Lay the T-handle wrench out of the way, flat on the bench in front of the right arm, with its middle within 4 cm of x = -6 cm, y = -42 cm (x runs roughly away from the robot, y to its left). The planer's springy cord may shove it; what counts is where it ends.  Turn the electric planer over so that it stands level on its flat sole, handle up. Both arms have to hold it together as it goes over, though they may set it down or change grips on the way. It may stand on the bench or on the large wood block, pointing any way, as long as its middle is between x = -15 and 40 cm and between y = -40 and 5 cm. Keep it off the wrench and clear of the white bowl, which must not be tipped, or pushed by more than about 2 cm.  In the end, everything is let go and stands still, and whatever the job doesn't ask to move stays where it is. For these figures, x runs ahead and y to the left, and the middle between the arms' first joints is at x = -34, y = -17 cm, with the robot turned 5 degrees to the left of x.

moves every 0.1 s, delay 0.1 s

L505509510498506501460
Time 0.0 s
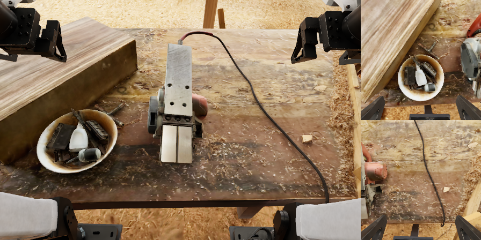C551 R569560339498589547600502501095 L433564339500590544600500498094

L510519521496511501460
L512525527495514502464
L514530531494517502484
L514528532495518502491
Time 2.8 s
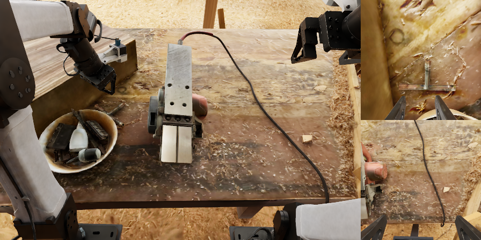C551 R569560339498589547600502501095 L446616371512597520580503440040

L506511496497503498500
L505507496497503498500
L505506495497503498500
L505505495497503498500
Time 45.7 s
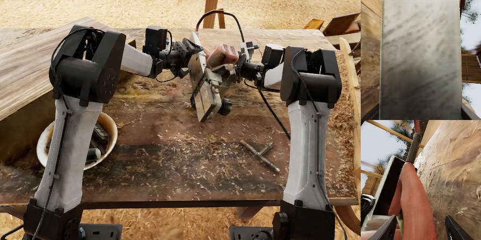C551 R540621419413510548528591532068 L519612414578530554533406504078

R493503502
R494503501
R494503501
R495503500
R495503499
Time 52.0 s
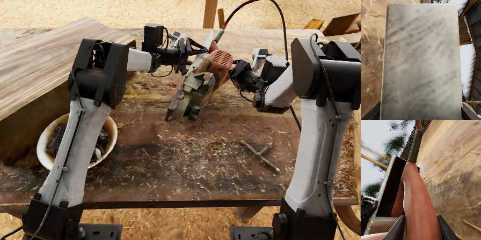C551 R545616408443512581549585522045 L524611412597516520520404481078

R505507498 L504502496495501500490
R505507498 L504503496495501500490
R506507498 L504502496495501500490
R505507498 L504502496495501500490
R505506498 L504502496495501500490
R505507499 L504502496495501500490
R505507499 L504502496495501500490
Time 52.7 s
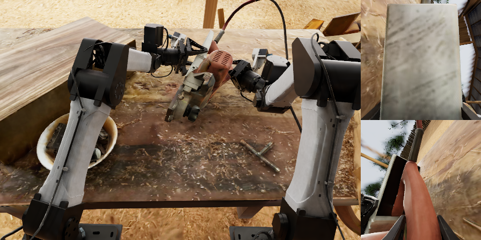C551 R545616408442513581549584522044 L524611412597516519520404481078

R505506499 L504502497496501500490
R505506500 L503501497497501500490
R505505500 L503501497497500500490
R505506500 L503501497497500500490
R505505500 L503501497497500500490
R505505500 L503501497497500500490
R505505500 L503501497497500500490
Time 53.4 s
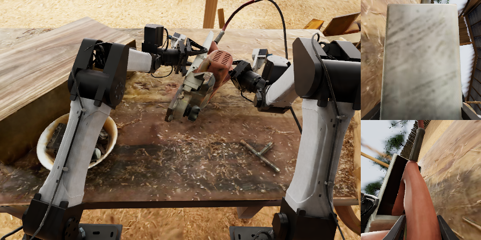C551 R545616407442513580549584522044 L524611411597516519519403483078

R505505500 L503501497
R505505500 L502501498
R505505500 L503501497
R505505500 L503501497
R505505500 L502501498
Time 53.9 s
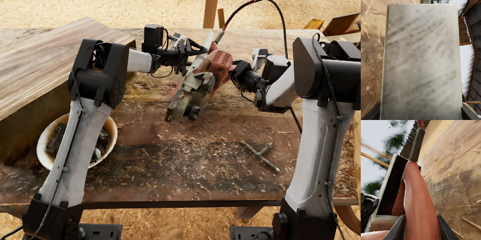C551 R545616407442513580549584522044 L524611411597516519519403483078

R505505500 L502501498497501500516
R505505500 L503501498497501501516
R505505500 L502501498498500501515
R505506502 L500500500500500500500
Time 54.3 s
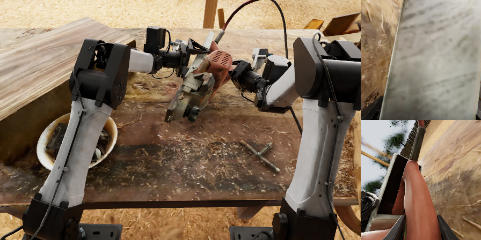C551 R545616407441513580550584523044 L526613408597518514518402500094

R504506502 L500500500500500500500
R504506502
R505506502
R504506502
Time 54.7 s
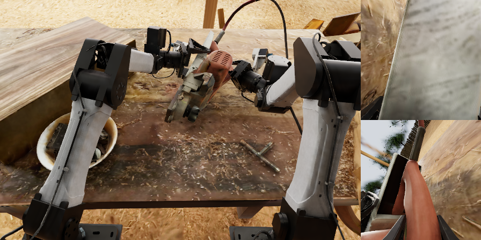C551 R545616407441513580549584523044 L526613408597518514517402503095

R505506502 L493497500508500501500
R505506502 L486494501514499502500
R504506502 L475493501518497502500
R504506502 L464490500522496502500
R505506503499503500490 L455488499523496501500
R507506504499504500490 L450486499524496501500
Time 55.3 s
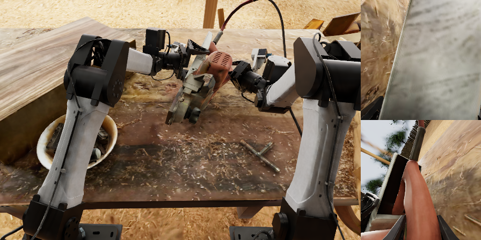C551 R544616406438513578548584525044 L524613406596520520520402504095

R509505506499506500490 L449484501525497500500
R510505507499507499490 L500500500500500500500
R511505508499507500490 L500500500
R512506508499508499490 L505502505
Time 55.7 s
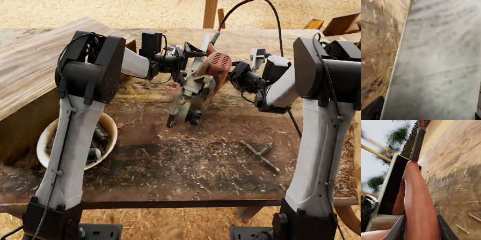C551 R543616405436513576547584526044 L522613404595520523520402505095

R511505508499507499490 L503501505
R511505507500507499490 L503501504
R510504507500507498490 L503500504
R510504507501506498490 L502500503
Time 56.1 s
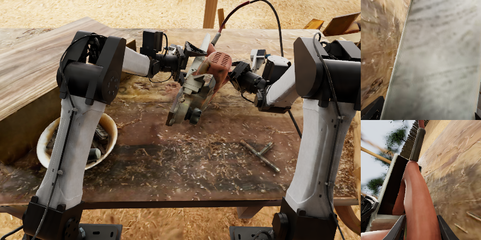C551 R543616405437514577547585524043 L523613405595521522520402507095

R510504507501506498490 L502500503
R510504507501506498490 L503497504506501500500
R510504507501506498490 L504494504509501501500
R510504507501506498490 L504492505513502501500
R510504507501506498490 L505491506517503502500
R510503507501506498490 L505490506520503503500
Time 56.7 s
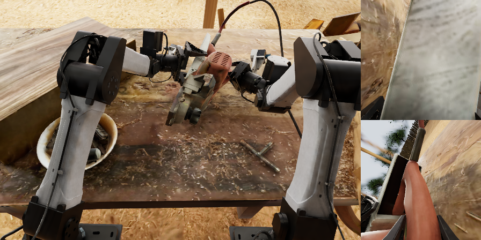C551 R543616405437514577547585523043 L523613405595522521521402507095

R510503507502506498490 L505490506522504503500
R509503507502506498490 L504489506522503503500
R509503507502506498490 L504489506522503502500
R509503507501506498490 L504490506522503502500
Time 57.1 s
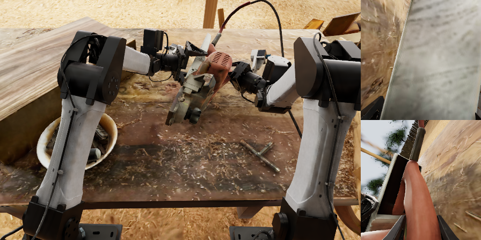C551 R543616405438514577547585523043 L523613405595523520522403507095

R509504507501506498490 L504490506522503502500
R509504507501506498490 L504490506522503502500
R509503508502506498490 L504490506522503502500
R509503508501506498490 L504490506522503502500
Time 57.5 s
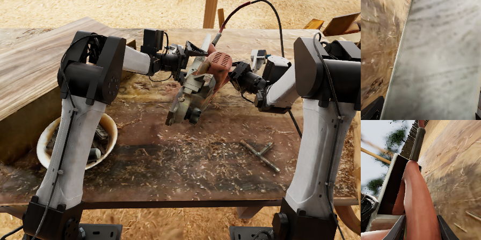C551 R543616405438514577547585523043 L523613405595523520522403507095

R509503508501506498490 L504490506522503502500
R509503508501506498490 L504490506522503502500
R509503508501506498490 L504490506522502502500
R509503508501506498490 L504490506522502501500
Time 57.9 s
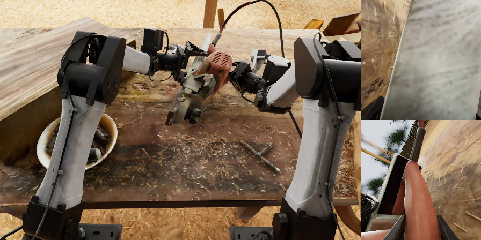C551 R543616405438514577547585523043 L523613405595523520522403507095

R509503508501506498490 L504490506522502501500
R509503508501506498490 L504490506521502501500
R509503508501506498490 L504491506521502502500
R509503508501506498490 L504491506521502502500
R509503508501506498490 L504491506521502502500
R509503508501506498490 L504490506522502501500
R509503508501506498490 L502490507526503502500
R509503508501506498490 L500491508531504503500
R509503508501506498490 L498492508533504503500
R510504508500507499490 L496492510535503503500
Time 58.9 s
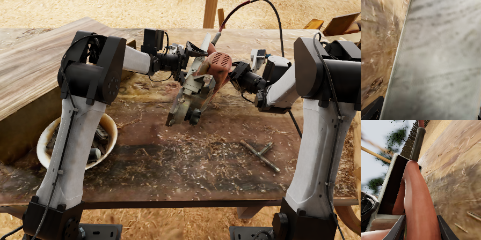C551 R543616405437513576548584525043 L523613404596523519522403504095

R511505509499507499490 L493492512532502503500
R511506509499507499490 L490491513530501503500
R511505509499507499490 L488490514528500502500
R511506509499507499490 L487489514527500502500
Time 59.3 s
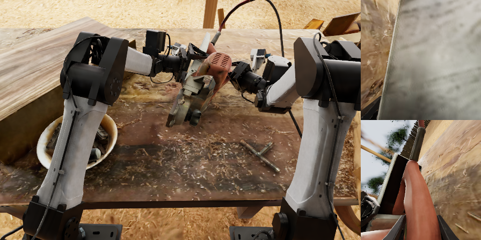C551 R543616405437513576548584526043 L525614403596522517523403498095

R511506509499507499490 L487489515527500502500
R511506509499507499490 L487489515527499502500
R511505509499507499490 L487489515526499502500
R511506509499507499490 L487489515526499502500
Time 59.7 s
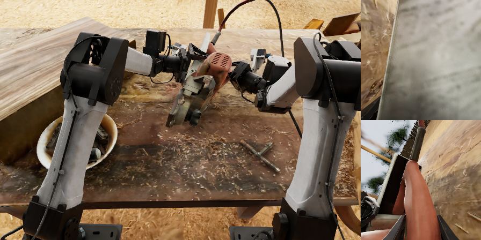C551 R543616405437513576548584526043 L525614403596522517523403497095

R511506509499508499490 L487489515526499502500
R511505509499508499490 L487488515524499501500
R511506509499507499490 L487488514523499501500
R511506509499507499490 L490488512521499501500
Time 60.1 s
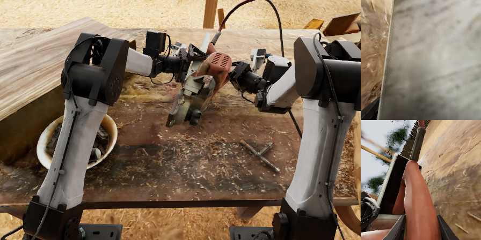C551 R543616405437513576548584526043 L525615403596522517523403492095

R511506509499507499490 L490488511518499501500
R511505509499507499490 L491488511516498501500
R511506509499507499490 L492488510513498501500
R511506509499507499490 L494489508510498500500
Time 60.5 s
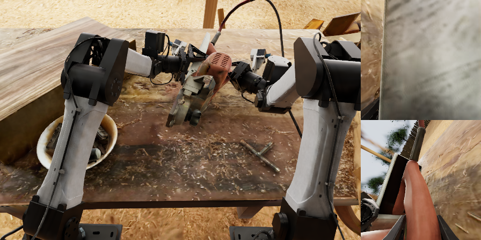C551 R543616405437513576548584526043 L524614404596520519524405482095

R511506509499507499490 L496491505506499500500
R511505509499507499490 L498492503503499500500
R511506509499507499490 L500494501
R511506509499507499490 L501494501
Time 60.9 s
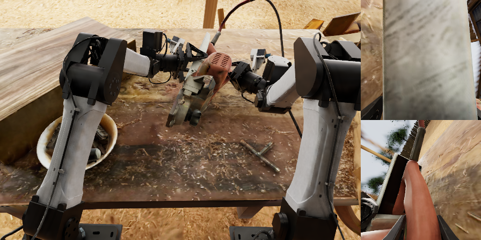C551 R543616405437513576548584526043 L523614406596519521524406476095

R511506509499508499490 L501494501
R511505509499507499490 L501494500
R511505509499507499490 L500494500
R511506509499507499490 L501495500
R511505509499507499490 L501494500
R511506509499507499490 L501494500
R511505509499507499490 L501495500
R511505509499507499490 L501495500
R511506509499507499490 L501495500
R511505509499507499490 L501491500497500499500
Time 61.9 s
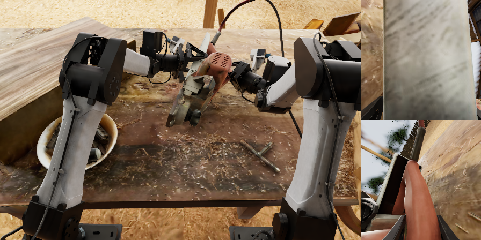C551 R543616405437513576548584526043 L523614406596520521525406477095

R511506509499507499490 L501488499494499499500
R511506509499507499490 L498487501494500499500
R511506509499508499490 L494486502497500498500
R511505509499507499490 L486486501500499498500
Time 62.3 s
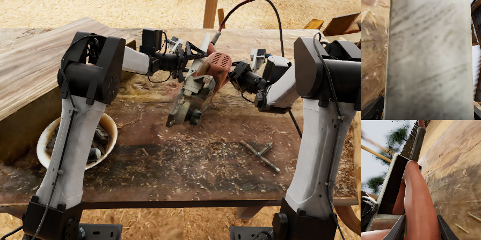C551 R543616405437513576548584526043 L522613406595522522526405483095

R511505509499507499490 L478486499502497498500
R511505509499508499490 L473487492502497497500
R511506509499508499490 L474489488504497497500
R511505509499507499490 L479490488505498497500
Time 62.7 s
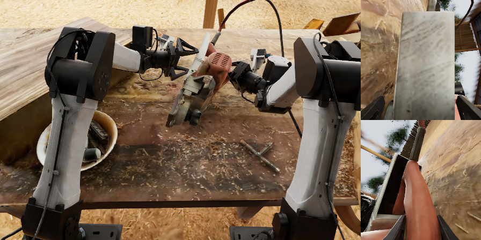C551 R543616405437513576548584526043 L513611407594522527526405486095

R511506509499507499490 L486490488505499497500
R511506509499507499490 L491490489505500497500
R511505509499507499490 L494490490505501498500
R511505509499507499490 L495491491505501498500
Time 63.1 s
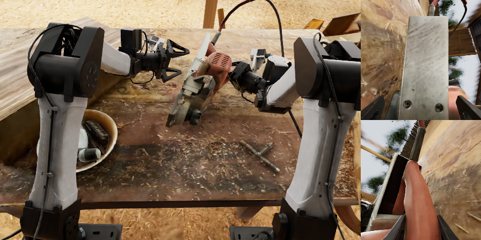C551 R543616405437513576548584526043 L507610404593521531526404487095

R511506509499507499490 L495492492505501498500
R511505509499508499490 L495493492504502498500
R511506509499508499490 L496494492504502498500
R511506509499507499490 L496494492504502498500
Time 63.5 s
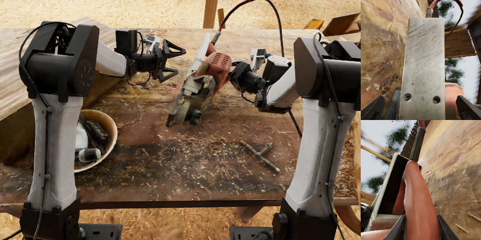C551 R543616405437513576548584526043 L504609403592520534526404486095

R511506509499507499490 L499494491504502498500
R511506509499507499490 L502494493504503498500
R511506509499508499490 L504494494503503498500
R511506509499508499490 L504494495503503498500
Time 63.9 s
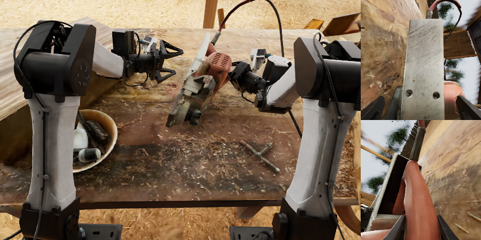C551 R543616405437513576548584526043 L502609402592520535526405485095

R511505509499507499490 L504495495503503498500
R511506509499507499490 L504495495503503498500
R511505509499507499490 L504496495502503499500
R511506509499508499490 L504497496502503499500
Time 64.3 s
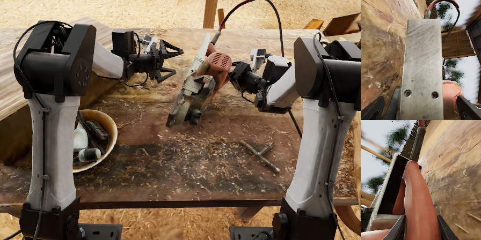C551 R543616405437513576548584526043 L502608402592518535525405484095

R511505509499508499490 L503498497
R511506509499508499490 L503499498
R511506509499507499490 L502501498
R511506509499507499490 L501501499
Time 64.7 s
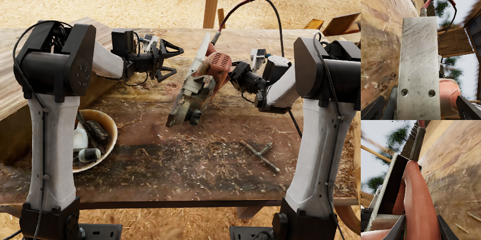C551 R543616405437513576548584526043 L502607401593517533524405482095

R511505509499508499490
R511505509499508499490
R511506509499507499490
R510506508499506500490 L494492481506503508460
R508505506499505500490 L488483462513506517460
R507505505499504500490 L484474447519509523460
